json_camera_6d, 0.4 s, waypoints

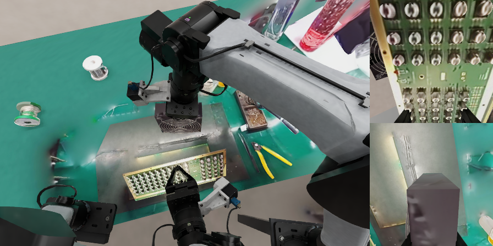R -18 -30 465, -16 38 91, 2 -92 39, 38. L -14 135 447, -20 -54 81, 13 81 57, 55. Camera 563, -4 -40 -91
{"right": {"position": [-0.018, -0.030, 0.465], "rotation": [-0.988, -0.075, -0.138, 0.015, -0.921, 0.389], "gripper": 0.038}, "left": {"position": [-0.014, 0.135, 0.447], "rotation": [0.972, -0.219, 0.089, 0.130, 0.809, 0.573], "gripper": 0.055}}

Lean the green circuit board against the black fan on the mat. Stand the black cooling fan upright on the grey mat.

{"right": {"position": [-0.050, -0.019, 0.474], "rotation": [-0.949, 0.155, -0.275, -0.256, -0.888, 0.383], "gripper": 0.000}, "left": {"position": [-0.013, 0.132, 0.442], "rotation": [0.973, -0.219, 0.076, 0.136, 0.805, 0.577], "gripper": 0.014}}
